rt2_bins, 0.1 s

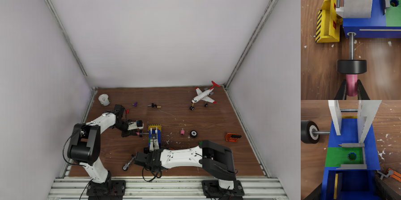R 195 44 55, 70 -1 -71, 0 -100 1, 72. L 296 166 54, -1 -58 -82, -100 -1 1, 17. Camera -110 37 879, 64 3 -77, 1 -100 -4

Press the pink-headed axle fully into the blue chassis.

0 129 127 128 128 128 128 86 128 124 128 128 128 128 213
